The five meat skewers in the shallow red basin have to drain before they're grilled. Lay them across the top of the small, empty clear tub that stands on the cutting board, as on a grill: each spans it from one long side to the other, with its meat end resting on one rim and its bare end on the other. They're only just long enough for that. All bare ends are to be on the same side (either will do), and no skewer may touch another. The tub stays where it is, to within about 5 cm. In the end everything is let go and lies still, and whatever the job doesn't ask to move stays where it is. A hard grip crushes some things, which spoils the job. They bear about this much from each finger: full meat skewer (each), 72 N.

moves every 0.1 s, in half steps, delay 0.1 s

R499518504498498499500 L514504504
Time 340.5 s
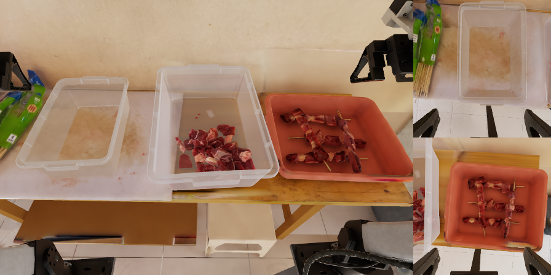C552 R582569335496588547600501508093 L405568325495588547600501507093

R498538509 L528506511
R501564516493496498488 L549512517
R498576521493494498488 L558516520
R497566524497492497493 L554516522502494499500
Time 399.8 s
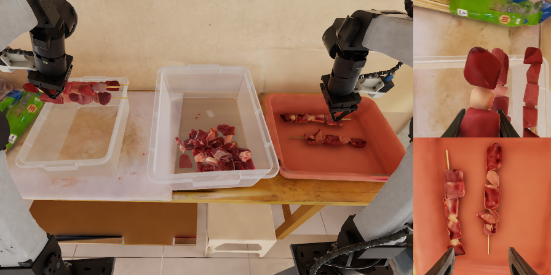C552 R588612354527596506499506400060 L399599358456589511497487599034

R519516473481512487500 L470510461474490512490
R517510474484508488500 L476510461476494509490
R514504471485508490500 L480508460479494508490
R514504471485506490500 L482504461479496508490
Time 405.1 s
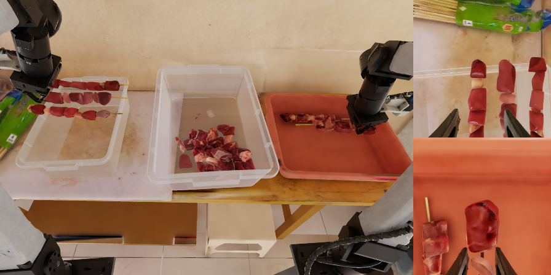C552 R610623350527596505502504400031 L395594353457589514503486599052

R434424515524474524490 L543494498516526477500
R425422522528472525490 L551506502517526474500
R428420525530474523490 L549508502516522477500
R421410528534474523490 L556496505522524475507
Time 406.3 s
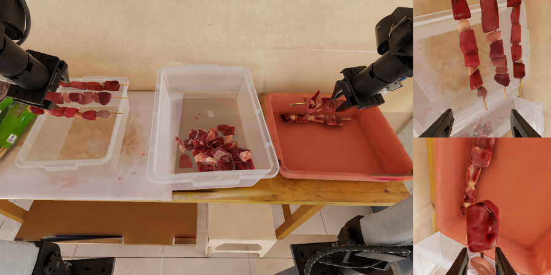C552 R583603353488594532526535410031 L415589345493588546524456587065

R405418526541472526490 L568488511528526475500
R399424525541472527490 L570486513530528474500
R406432521539474526490 L564488511526526476500
R402436521540474530490 L565482510528528475505
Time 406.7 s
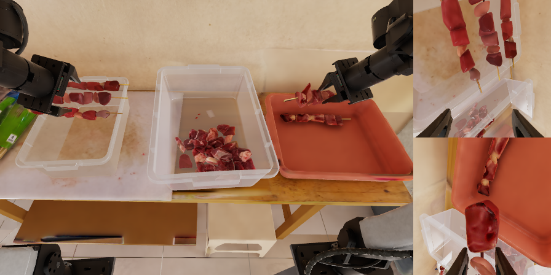C552 R571597354475588540532547418031 L423588343508583555527445579067

R398436522541474532490 L568480511530528474505
R402436521540476530490 L565484508529526477500
R396430522541474532490 L569478509531528476500
R394426521543474533490 L571476508532528474500
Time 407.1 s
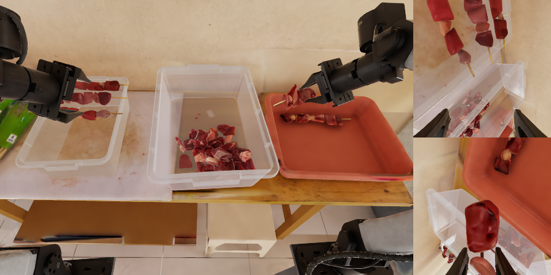C552 R559596354461581544536558427031 L430587341521576562529435570071

R402426521541476532490 L565476508528526475500
R397424518544474535490 L567474507530528474500
R395418520544474537490 L571472506531528472500
R401418517544476535490 L566476506529526473500
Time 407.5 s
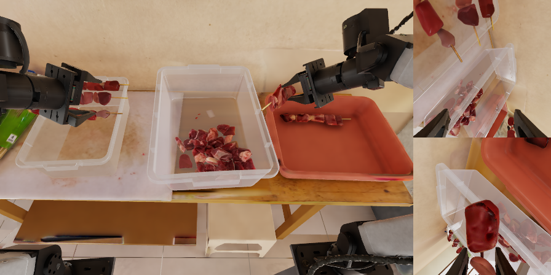C552 R547595355448571547536568436031 L438586340534567566530425559071

R396412516544474535490 L568472503531526472500
R392408515547472538490 L570466504533528471500
R402410514544474535490 L566466504532526474500
R399408511544472537490 L567462501531526472500
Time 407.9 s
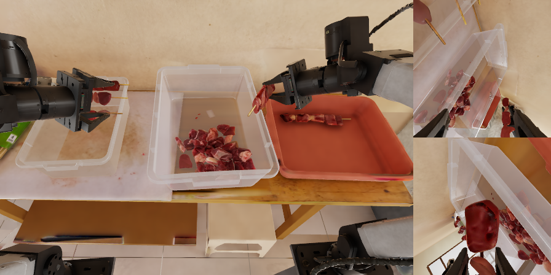C552 R534594356436560548534578448031 L446585338548556568528417548071

R395408512545470539490 L570462498533528471500
R401414510542472536490 L564464498531526472500
R396420510542470538490 L566462497531528472500
R393418506542470538490 L568456497535528471500
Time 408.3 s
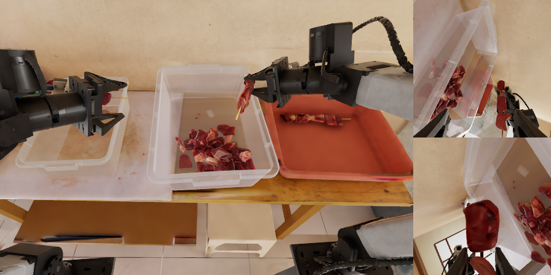C552 R521590357424546547529587461031 L454584336559544568523410537071

R403416503540472536490 L565458493534526473500
R401412502542470538490 L564456490533528471500
R406408500542470538490 L560452491533526471500
R410412497542472538490 L557452489534526473500
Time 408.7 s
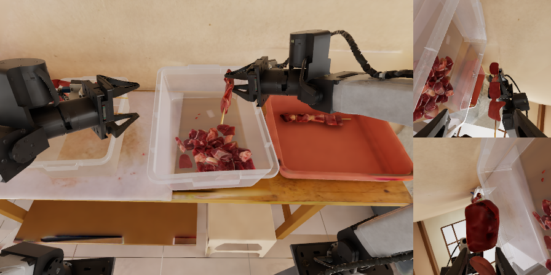C552 R509589359415532542522594473031 L462583335570530565517405526071

R431416493534476532490 L545460491527522479500
R441414490534480530490 L540466493525520480500
R447414491533480528490 L537470491524518483500
R447418489531480526490 L538476489520520484500
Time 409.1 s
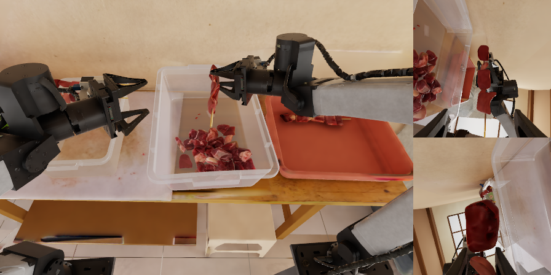C552 R500587359410522538515597481031 L468580334576518562511402516071

R450422487528482523490 L535476490518518484500
R457418488528484523490 L530476489519516486500
R460414491530484523490 L528480488517516487500
R460414491530484523490 L526482488516516489500
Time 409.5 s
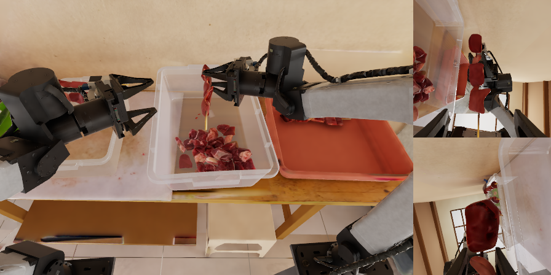C552 R495588359408517534512598485031 L472579333580511559506401510071

R460414491527484521490 L526482488516514489500
R461414488527484521490 L525484486516514489500
R467416489527486519490 L521486487512514490500
R474420489524488518490 L514488490510510493500
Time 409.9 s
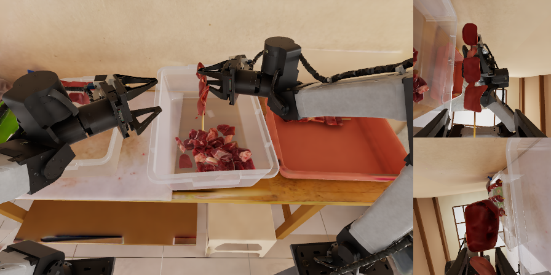C552 R492587360406513532510599488031 L474578333582506556503400506071

R478422488522490517490 L510488491508510493500
R478424488522490517490 L510490491509510495500
R480424487522490517490 L510492491507508496500
R480426489522490517490 L510494491507508496500
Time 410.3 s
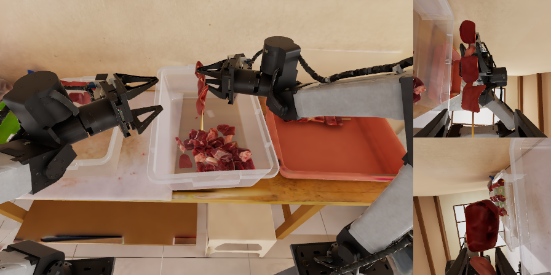C552 R492586359406511532508599490031 L475577333583504556502400504071

R483434491519492513490 L508496491505506496500
R490452493515494510490 L507496494505506496500
R496474495508498506490 L503494497
R501488498 L501496498
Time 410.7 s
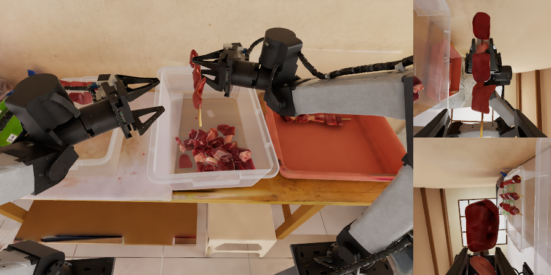C552 R489578358404504528503600498031 L476577332585502553501400502071

R502496499
hold
hold
hold
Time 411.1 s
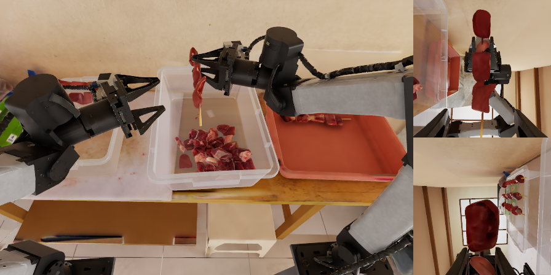C552 R489577358404502528502600499031 L476576332585501552500400501071

L519502513
L538504524
L560502541
L568486555504494501500
L563468559512492499500
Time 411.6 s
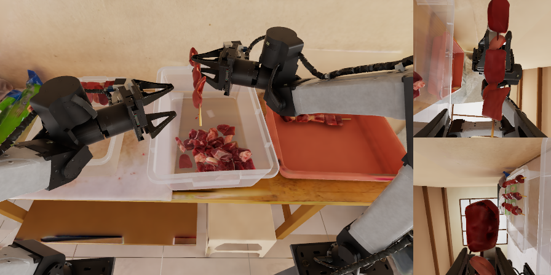C552 R489577358404502528502600499031 L483581333587505549502400506071

L562464561513490496500
L562470563512490497500
L544474550510490497500
L528476538508492498500
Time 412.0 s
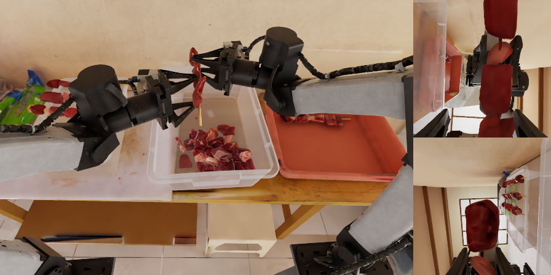C552 R489577358404502528502600499031 L495580341587504549502400504071

L515476529508492498500
L512476526508494498500
R500504500 L510478520508494498500
R500506500 L505480515506494498500
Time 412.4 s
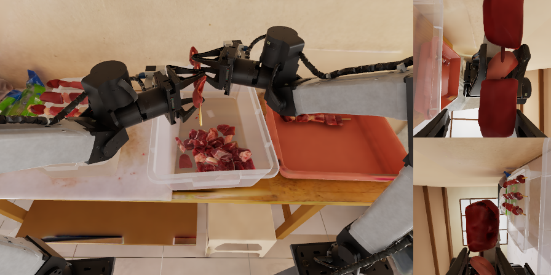C552 R489576358404502528502600499031 L497580343586503551502400504071

R500504500 L504480513506496498500
L502480514506496498500
L501480512506496498500
L501484510506496500460
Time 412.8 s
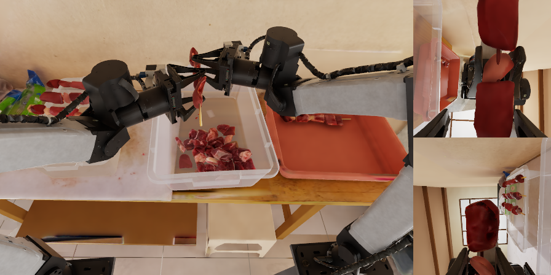C552 R489577358404502528502600498031 L498579344586502552501400503071

L502492506504498501460
L501498504502500501460
L501508502499500502466
L501506502499500502467
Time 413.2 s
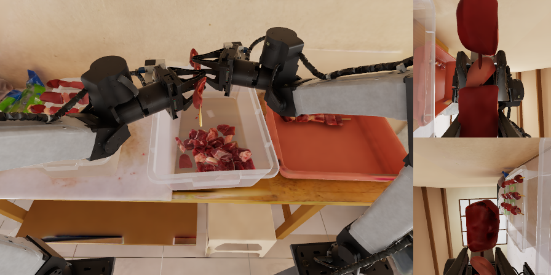C552 R489577358404503528503600498031 L498577345585500552500400500034

L501506502499500502467
L501506502499500502468
R500498500502500501530 L501506502
R500496500502500501530 L500506500
R500498500502500499526 L500506500
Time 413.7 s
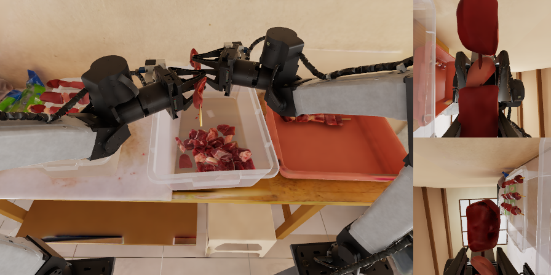C552 R489577358404502529502600499047 L498578345585502552501400501033

L499488498
L499488496
L499488496
L499488496
R517502501 L486488496
R532504503 L472488496501498498490
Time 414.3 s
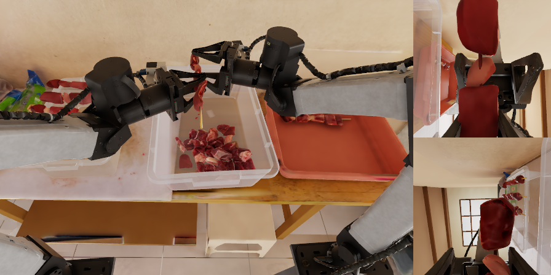C552 R489577358404502529502600499060 L498579345585503552503400502033

R560506505510500493500 L448494492496492501490
R584512509517500487500 L424502491492486507490
R571518508515500487500 L433508493492488507490
R566530504521496479500 L435516492485484513490
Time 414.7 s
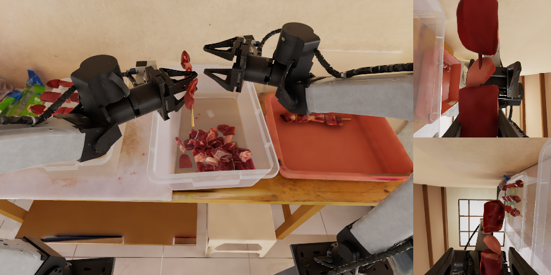C552 R498574360405502530504600506060 L491577345583504556503400503033

R565542500528494473500 L435528490480478518490
R575548499534494465500 L422536490474470524490
R586548502537496462500 L414538490472464527490
R583548499536494460500 L410548493469464528490
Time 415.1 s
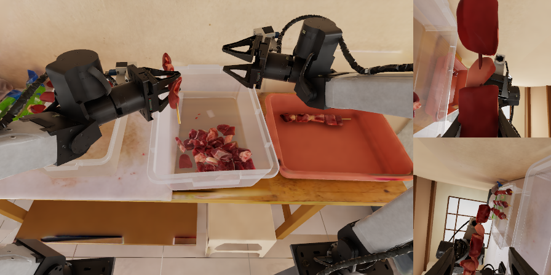C552 R509575361405507532515596522060 L482577344576515564509401512033

R579548500536492458500 L412552497467462530490
R577542500536490458500 L412546497467462530490
R579536500537488456500 L413532496471462529490
R578536496535486454500 L413522496473464529490
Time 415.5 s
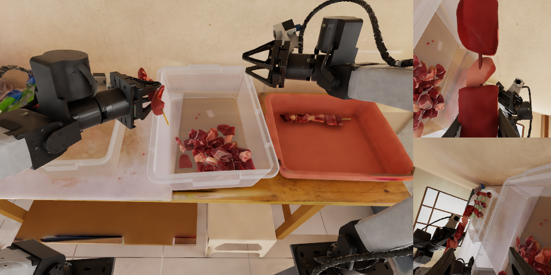C552 R522579363408519534533585541060 L471584343560535572519407530033

R579536493533484455500 L411520495473464529490
R578540490528482454500 L413522494471464529490
R578548490524482453500 L414524490469464530490
R578558490518482453500 L415524487469464530490
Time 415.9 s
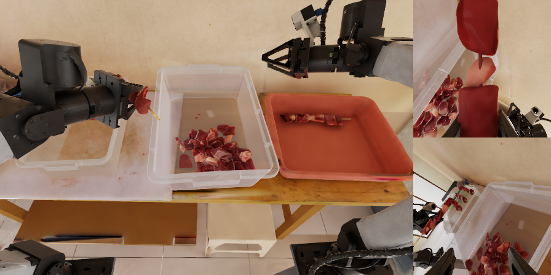C552 R535578365413532537549563560060 L460586343542552575524414546033

R579568491513482452500 L413528488467464529490
R581568493511482451500 L413534488465464529490
R583564492509480452500 L413538488463462530490
R585560492508480450500 L416538485460462528490
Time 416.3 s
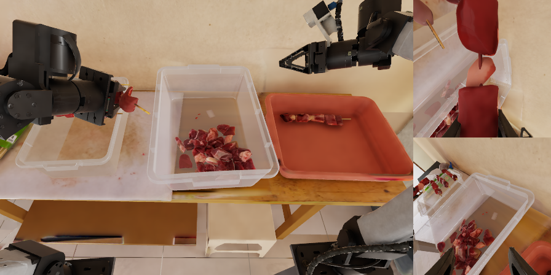C552 R547581366420546538557540572060 L449588343522566572527425561033

R585560490506478450500 L416534483462462528490
R586560487502476451500 L415532481462462528490
R588558487500474452500 L414532477460462528490
R588562487497472453500 L414532475460462528490
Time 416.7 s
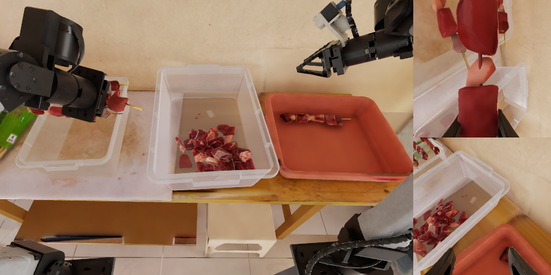C552 R560584368431561539558515580060 L440591343503578562525439575033

R587562485495470454500 L413530473459462531490
R583574484493468454500 L414530469459462531490
R581582485491466455500 L414530469457464531490
R577592484488464458500 L415528465457464531490
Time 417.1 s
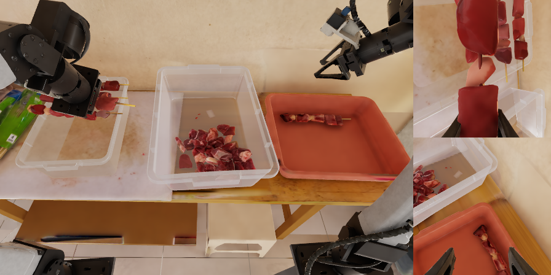C552 R573588370443574536548494588060 L430594343484587548519455587033

R578596488488462460500 L414526463455464532490
R556578484486472473500 L433520463466472525490
R556578484485470477500 L432518462466472525490
R554574484486470479500 L434516459464474525490
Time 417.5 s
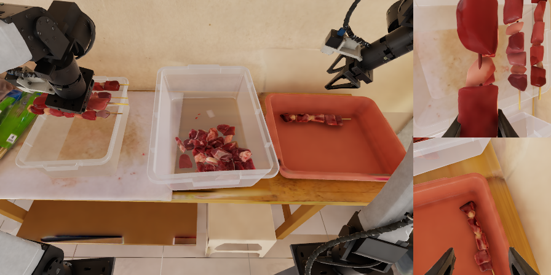C552 R584598372455584530531483594060 L422597343470590532511470595033

R548570486485474484500 L437514462465476523490
R545572483481476487500 L441514463467478522490
R538564480482478489500 L448512459469480522490
R534558482483480492500 L453508460472482519490
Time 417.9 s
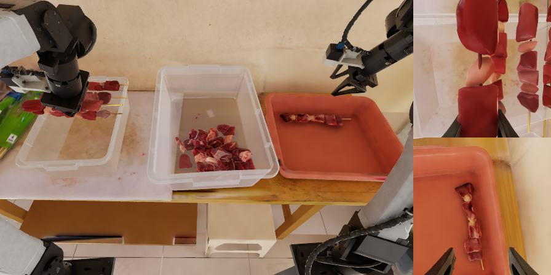C552 R591604373462589526516479596060 L416598342462590519504480598033

R531554478482482495500 L455508461474484518490
R525552478480486497500 L458508462474484518490
R520548475479490500500 L462506463475486516490
R515546475478492502500 L465504465477488515490
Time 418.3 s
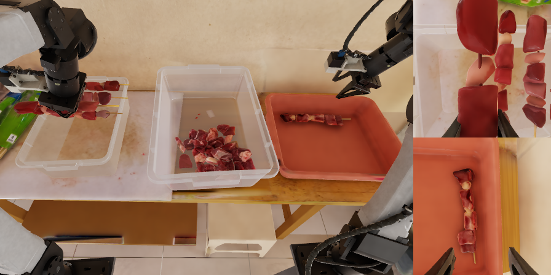C552 R595607374466591524506477597060 L413599342458590513499486599033

R515546475478492502500 L464504463477488515490
R517546474480492502500 L464504463477488515490
R517548472478492502500 L465504465477488515490
R511544472478496504500 L469504465479490513490
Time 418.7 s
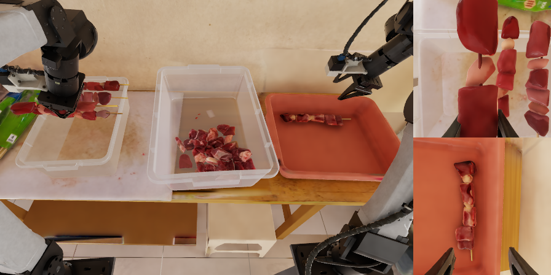C552 R597609375468592522500477597060 L411600342456589509497489599033

R507540473479498506500 L471502465481492512490
R502536472478502509500 L475502464481494512490
R502536470478502509500 L475502466481494512490
R502536470478502509500 L475500466483494511490
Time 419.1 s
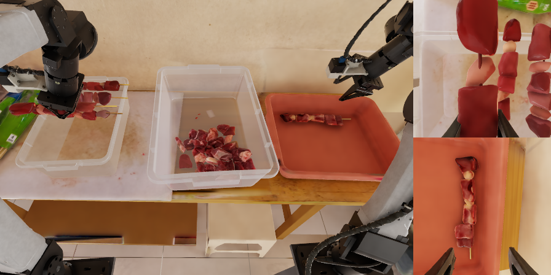C552 R598610375468592521497477597060 L411600342455589507496490599033

R502536470478502509500 L475502466483494511490
R501532475481502508500 L478502469484494509490
R498518480487502506500 L486502473485496506490
R496504487492502502500 L492502481488498503490
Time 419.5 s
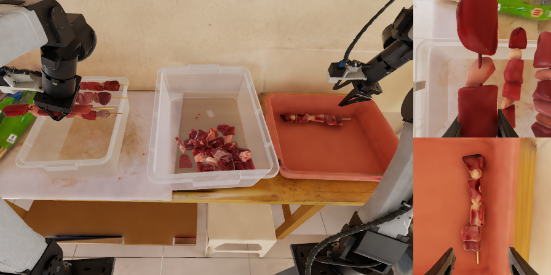C552 R599614373466593515499484599060 L408600339452588502494494600033

R496500493 L499500488494500502490
R497500497 L501498496
hold
hold
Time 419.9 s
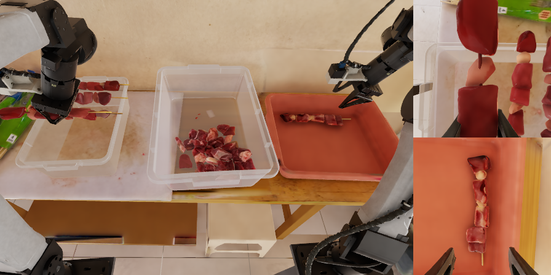C552 R598614371465593512499486599060 L407600337451587498493498600033

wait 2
R495518504501500502500 L502508501
R492536507499498502500 L502518501
R486564510497498503494 L502534499
R484582515497496505494 L504550499
R482578518497496505500 L504546501
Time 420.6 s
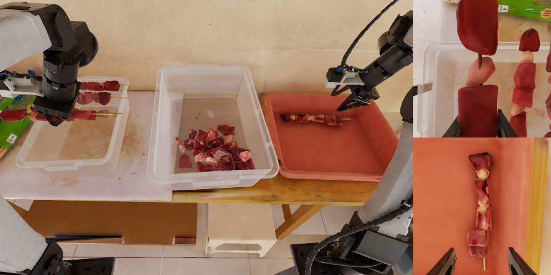C552 R598619371465593511499488599057 L407603337450587497493499600033

R481582520 L504544507
R484582523 L507544508508502498490
R485564519 L506538507506502498490
R489560520 L506532507506502498490
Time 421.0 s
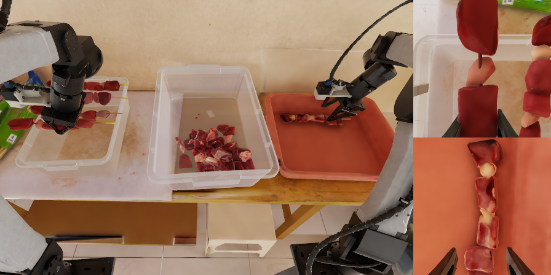C552 R596632372464593507498491600055 L407610336450587497493500600033

R489556520 L505528509506502498490
R491550517 L506528505
R489544514 L505524503
R489530512 L505518503
